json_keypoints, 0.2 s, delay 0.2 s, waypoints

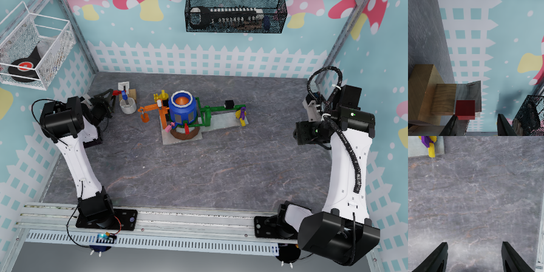R 238 -336 230, 48 7 -87, 14 -99 0, 54. L 503 400 86, 96 -27 1, -1 2 100, 38. Camera -198 -32 845, 56 2 -83, 5 -100 1
{"right": {"points": [179.7, -344.7, 334.7, 232.3, -299.6, 230.0, 242.9, -372.8, 229.9]}, "left": {"points": [387.4, 432.8, 84.3, 502.6, 400.4, 114.9, 503.0, 399.5, 56.5]}}

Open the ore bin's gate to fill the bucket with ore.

{"right": {"points": [179.7, -345.8, 333.9, 231.9, -299.3, 229.4, 243.7, -373.4, 229.3]}, "left": {"points": [399.7, 429.3, 76.1, 515.7, 398.2, 105.2, 515.3, 397.7, 45.7]}}
